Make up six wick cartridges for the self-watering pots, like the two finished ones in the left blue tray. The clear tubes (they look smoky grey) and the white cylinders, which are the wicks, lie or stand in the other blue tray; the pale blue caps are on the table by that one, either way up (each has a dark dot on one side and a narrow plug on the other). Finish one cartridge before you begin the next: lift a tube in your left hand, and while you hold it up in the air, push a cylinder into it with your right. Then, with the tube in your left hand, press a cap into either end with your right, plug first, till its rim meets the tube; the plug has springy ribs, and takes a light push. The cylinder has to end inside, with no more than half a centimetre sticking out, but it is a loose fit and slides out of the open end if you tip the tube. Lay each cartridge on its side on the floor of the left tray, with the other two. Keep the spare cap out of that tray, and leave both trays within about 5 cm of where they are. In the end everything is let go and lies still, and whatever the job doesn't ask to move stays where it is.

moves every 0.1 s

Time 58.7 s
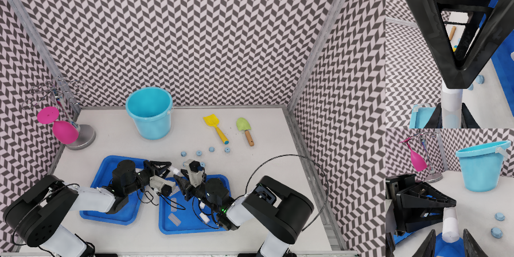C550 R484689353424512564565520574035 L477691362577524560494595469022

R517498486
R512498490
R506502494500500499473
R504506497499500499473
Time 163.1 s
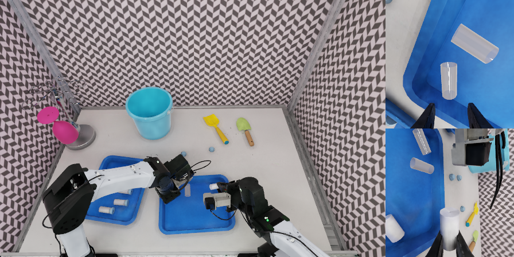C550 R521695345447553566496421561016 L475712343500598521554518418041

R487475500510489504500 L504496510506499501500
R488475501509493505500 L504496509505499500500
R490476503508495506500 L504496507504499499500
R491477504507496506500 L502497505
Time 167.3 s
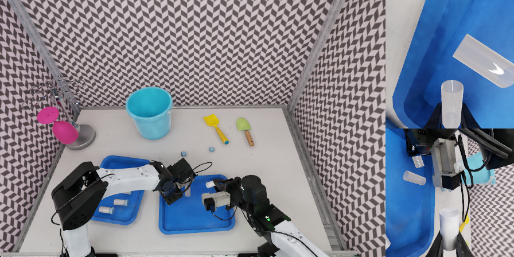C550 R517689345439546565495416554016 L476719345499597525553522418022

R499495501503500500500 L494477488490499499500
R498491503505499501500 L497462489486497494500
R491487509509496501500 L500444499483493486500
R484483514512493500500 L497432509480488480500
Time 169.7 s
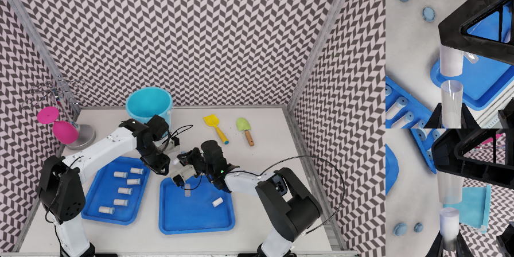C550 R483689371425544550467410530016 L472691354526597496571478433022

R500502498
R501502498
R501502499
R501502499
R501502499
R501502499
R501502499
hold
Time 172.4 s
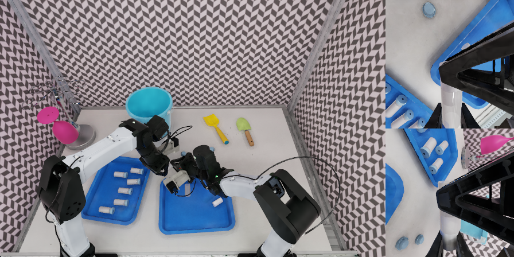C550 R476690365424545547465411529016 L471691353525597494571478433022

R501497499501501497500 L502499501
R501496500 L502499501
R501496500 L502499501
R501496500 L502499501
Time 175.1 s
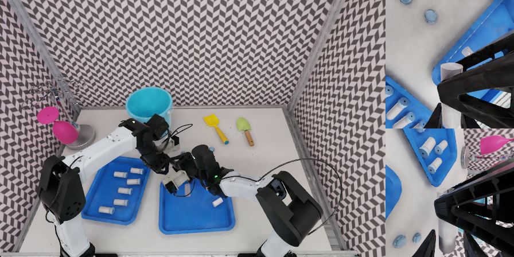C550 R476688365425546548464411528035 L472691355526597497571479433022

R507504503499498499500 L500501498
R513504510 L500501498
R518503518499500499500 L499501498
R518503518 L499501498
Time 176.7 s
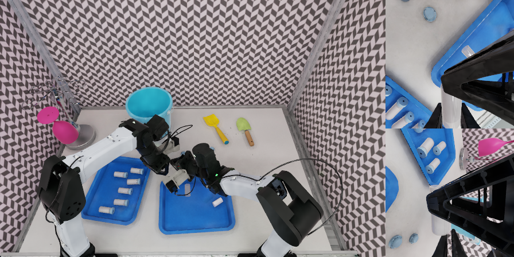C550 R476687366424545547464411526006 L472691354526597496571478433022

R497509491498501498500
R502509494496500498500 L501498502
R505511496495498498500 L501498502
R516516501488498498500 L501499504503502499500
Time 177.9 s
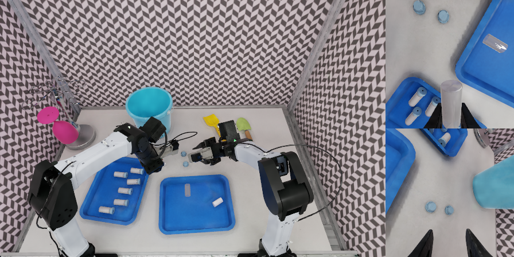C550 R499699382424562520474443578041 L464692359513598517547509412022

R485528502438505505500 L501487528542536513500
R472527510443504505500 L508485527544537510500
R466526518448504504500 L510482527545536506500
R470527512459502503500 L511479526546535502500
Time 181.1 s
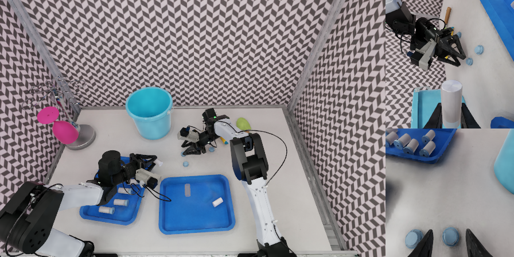C550 R485713394419557483481502598041 L462691369572530563486594470022

R499514504
R500521502
R501527499498500499500
R501528498496500499500
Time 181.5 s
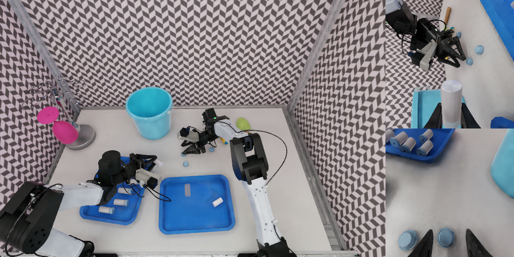C550 R485714396419557485481499598041 L462691369572530563486594470022

R501528497496500498500
R501528496495500498500
R502528496495500498500
R502528495495500498500
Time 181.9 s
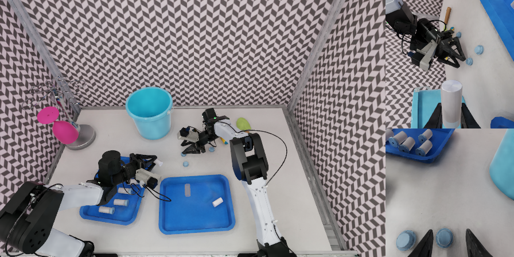C550 R484714396419556486481498598041 L462691369572530563486594470022

R502528495494500498500
R502528495494500498500
R502527496494500498500
R502523496495500498500
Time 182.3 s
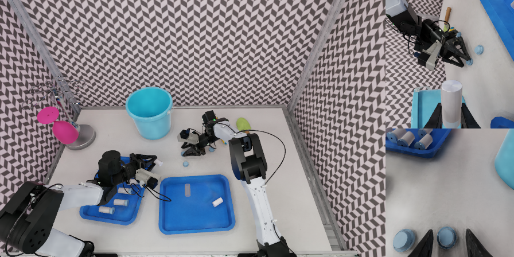C550 R485719395419557484481502598041 L462691369572530563486594470022

R501513498
hold
hold
hold
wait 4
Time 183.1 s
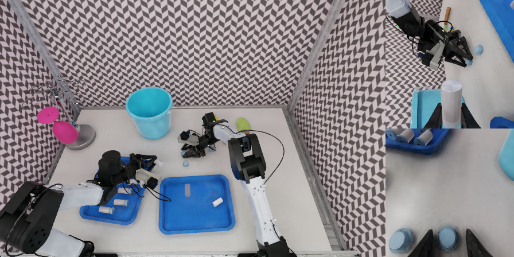C550 R485720395419556483481502598041 L462691369572531563486594470022

R501501500500500499478
R501501500500500499478
R501501500500500499488
hold
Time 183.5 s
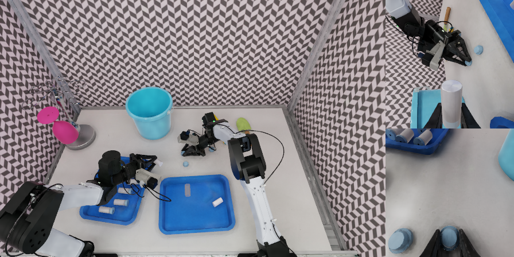C550 R485721395419557483481502598024 L462691369572531563486594470022

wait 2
R501501499500500499506
R502502498
R505503496498500495500
R509503494497501492500
R515499492498501483500
R519495491500501476500
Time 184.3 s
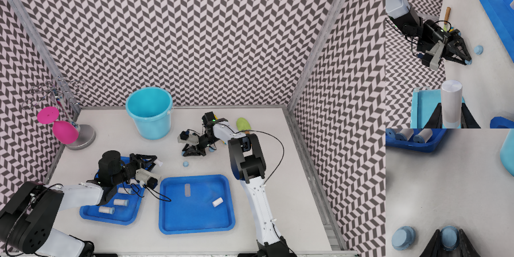C550 R486721394422561482482505598024 L462691369572531563486594470022

R526490489503501467500
R532487487505501460500
R535483487507500456500
R535481488508500455500
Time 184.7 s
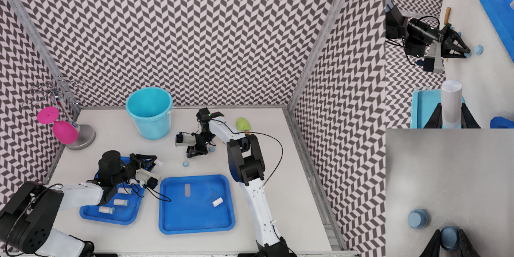C550 R493720392450585485483508598024 L462691369572531563486594470022

R534479489509500456500
R534477489509501457500
R534476491510501458500
R533475493511501459500
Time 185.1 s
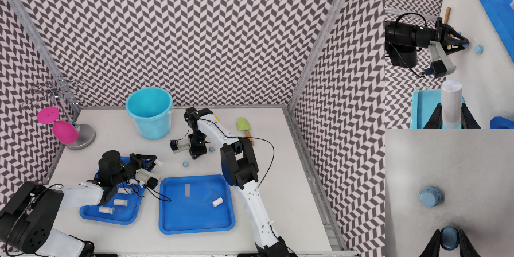C550 R500717388490599491483507598024 L462691369572531563486594470022

R527483494511501462500
R522492493510501464500
R516505493507501471500
R513512494505501477500
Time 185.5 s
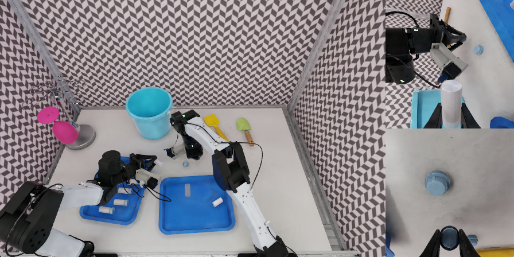C550 R504715387520598500483503598024 L462691369572531563486594470022

R511510497503501485500
R510506499502501491500
R508502500501501495500
R505501499501501497500
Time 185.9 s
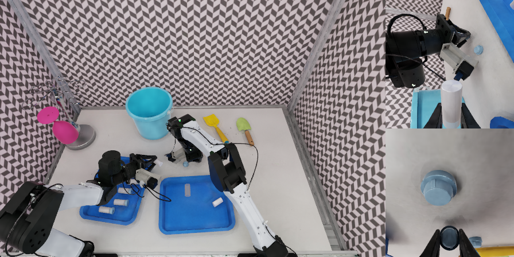C550 R506719386532595502483503598024 L462691369572531563486594470022

R504501498500501498517
R503501497500501498517
R502501497500501499511
R502501497
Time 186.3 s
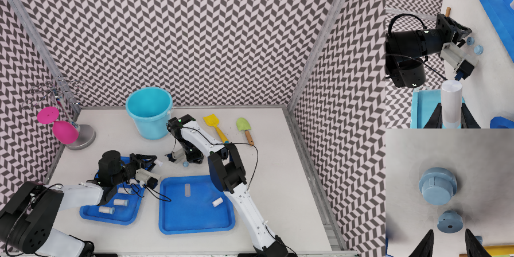C550 R507719386533594502484504599040 L462691369572531563486594470022

R501500497
R500498499
R499497499
R500497499500500500500
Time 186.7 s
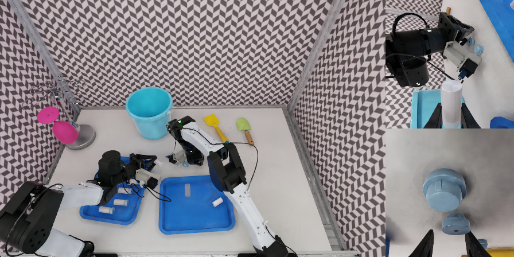C550 R507721385534594500484505599040 L462691369572531563486594470022

R495493501500499503500
R491489503500499506500
R485484505500498514500
R481481505499497521500
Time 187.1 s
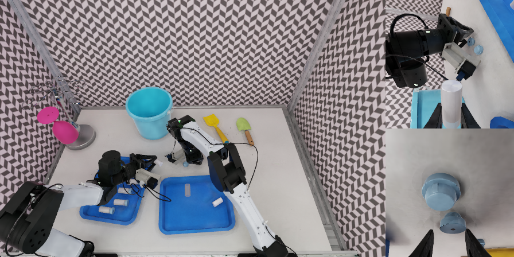C550 R505720385530595501484505599040 L462691369572531563486594470022

R482477503497496530500
R481470504496496538500
R485465506496497545500
R485465508496497550500
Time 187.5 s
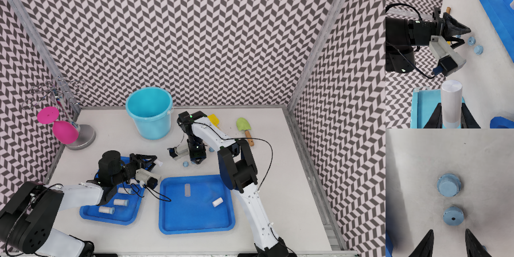C550 R504716384501600494483506598040 L462691369572531563486594470022

R487470505496497551500
R486472505497497551500
R486476506498497546500
R486477507500497542500
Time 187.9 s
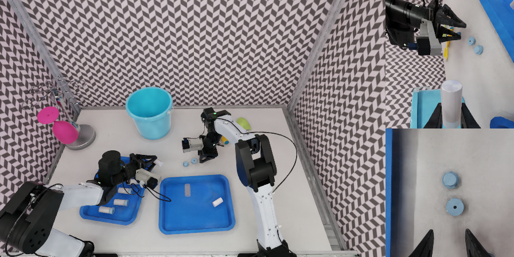C550 R506715384462591486484508598040 L462691369572531563486594470022

R488481507501498534500
R491485504502498527500
R490485504503498520500
R491486503504498515500
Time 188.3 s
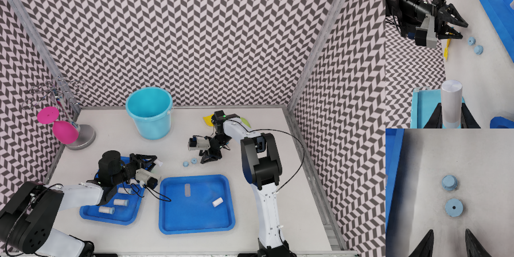C550 R506716384445582484484508598040 L462691369572531563486594470022

R491484504504498512500
R493484504504498510500
R493483505504498508500
R494484504504499507500
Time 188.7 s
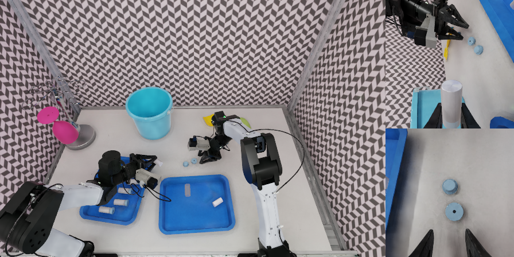C550 R505716383443581484483508598040 L462691369572531563486594470022

R494484504504499507500
R495484505504499507500
R495485503503499506500
R497487502503499505500
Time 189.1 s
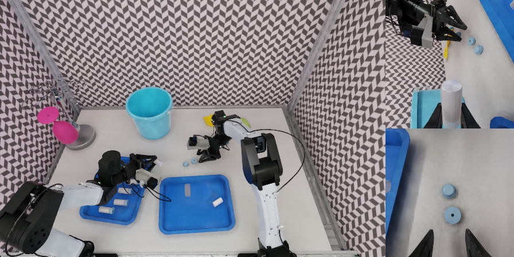C550 R504714384440579484481505598040 L462691369572531563486594470022

R498491502502500503500
R500496502
hold
R501503500
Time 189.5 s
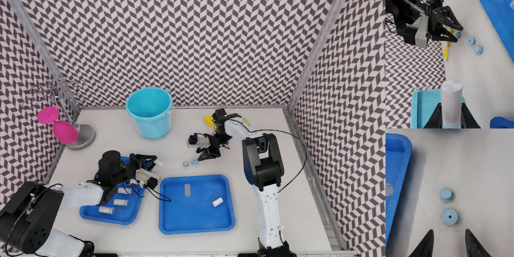C550 R503711384438577486481502598040 L462691369572531563486594470022

R501503499
R501503499
R501503499
R501503500
R501502500
R501502500
R501502500
R501502500
R506506499499501491500
R511511498499503482500
R513511496500503472500
R512508496501503464500
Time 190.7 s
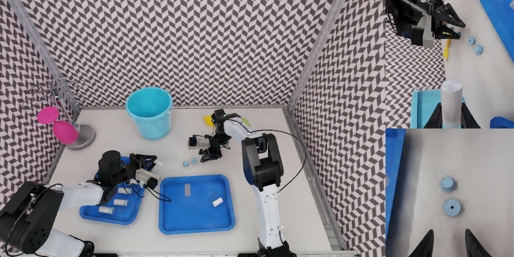C550 R506714384450585487484506599040 L462691369572531563486594470022

R501501496504501460500
R496499497506500458500
R494504498505500461500
R496511498504501465500
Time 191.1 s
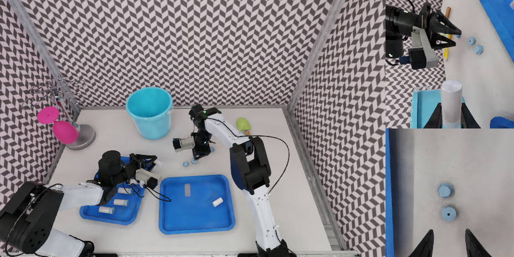C550 R500710385480598495482501598040 L462691369572531563486594470022

R501515499502502472500
R504513500502502478500
R506508501501501485500
R507506501500501490500
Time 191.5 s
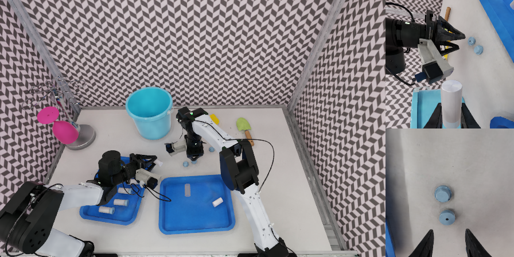C550 R499712385496600497482502598040 L462691369572531563486594470022

R507506500500501493500
R505507499499501494500
R504508499499501495500
R503508499499500495500
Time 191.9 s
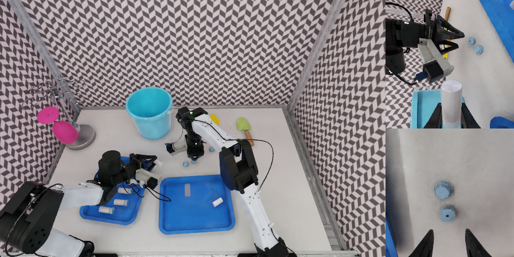C550 R500712385499600497483503599040 L462691369572531563486594470022

R502507499500500496500
R500505499
hold
hold
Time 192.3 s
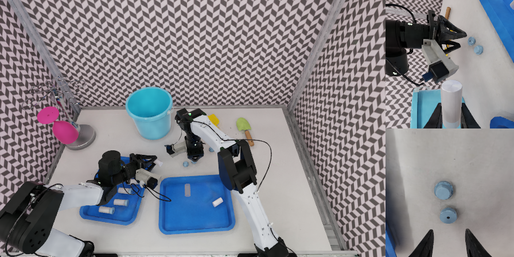C550 R500713385502600497483503599040 L462691369572531563486594470022

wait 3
R499503502501500501500
R497505505502500502500
R497510504
R498514502
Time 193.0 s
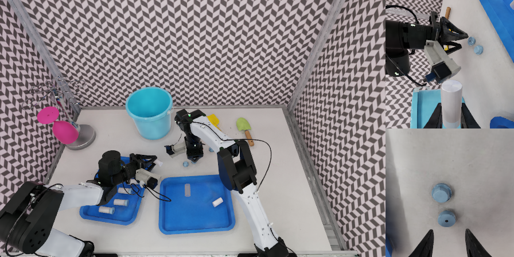C550 R500715385502600498483503599040 L462691369572531563486594470022

R499517500500500501500
R499515499
R497510501501500501500
R498509500
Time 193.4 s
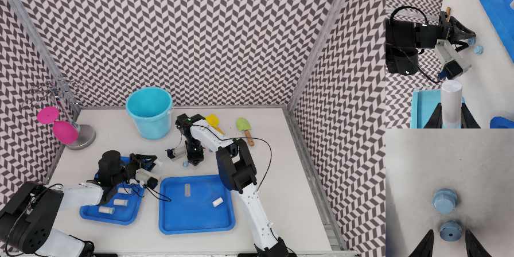C550 R500720384503600497483504599040 L462691369572531563486594470022

R498504501
R498503500
R498501500
hold
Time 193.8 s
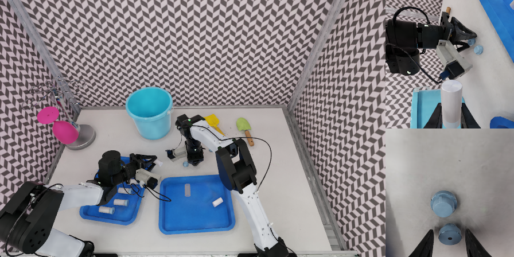C550 R500721384502600497483503599040 L462691369572531563486594470022

hold
hold
hold
hold
hold
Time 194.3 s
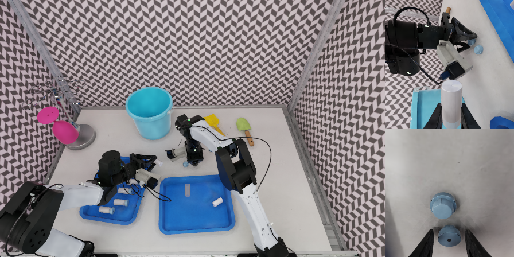C550 R500721384502600497483503599040 L462691369572531563486594470022

hold
hold
hold
R500499500499500500479
R500499500499500500479
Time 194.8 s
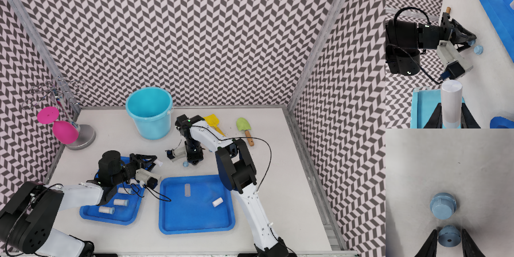C550 R500721384502600497483503599028 L462691369572531563486594470022

R500499500499500500489
hold
hold
hold
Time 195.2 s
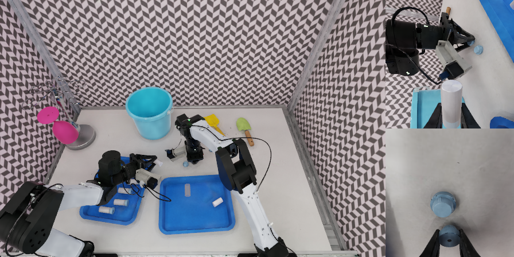C550 R500721384502600497483503599024 L462691369572531563486594470022

R501502498499500500506
R503503495498500499500
R499497498498500501500 L499500501500499500500
R495491500499501503500 L498499502
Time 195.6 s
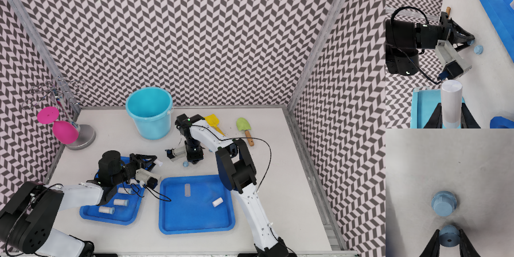C550 R500720384502600497483504599024 L462692369571531563486594470022

R488479506503504512500 L502499503500498500500
R483469511507507520500 L506499503
R490463507508512528500 L514499502
R496454505511516536500 L521498501
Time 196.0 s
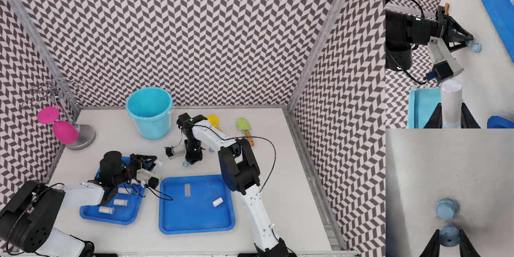C550 R498718382488599496489502599024 L463693369570533564485594468022

R506452502512520541500 L523495500502501499500
R507455503513522545500 L521490502503501498500
R505459506514524547500 L514488505504501498500
R502460509515526549500 L510487506504501498500
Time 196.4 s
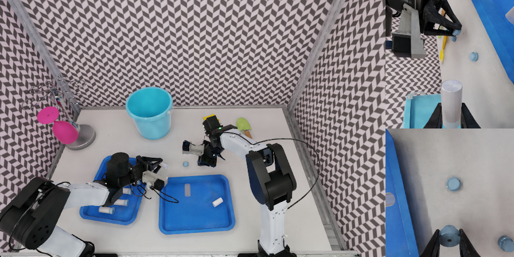C550 R506711376455589508516499599024 L467695368570534562484593467022

R493454510517528550500 L507487506504500498500
R486446509519529550500 L506488504504501498500
R471435506521528551500 L506488504504501498500
R461426502523527552500 L507489503504501498500
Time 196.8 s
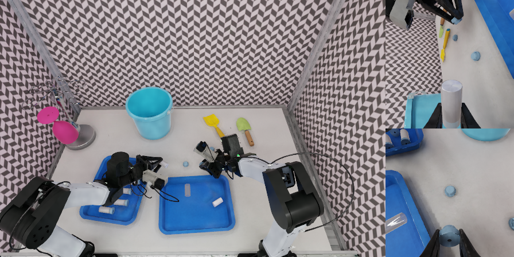C550 R507707372433568530544503590024 L467694369570534563485593467022

R453426495522526551500 L506490503503501498500
R453427488520526552500 L504493502
R455439484516524547500 L501497501
R456447482512522544500
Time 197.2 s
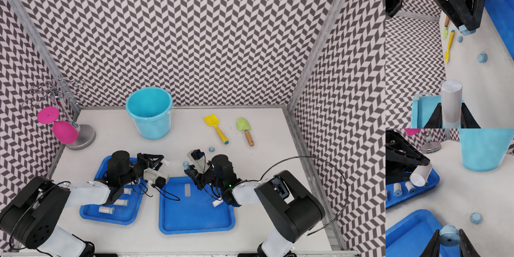C550 R489700362421536549557516581024 L469691370571531563486594470022

R461458491510518535500
R469466501507514527500
R485463514509513521500
R493462520509511517500
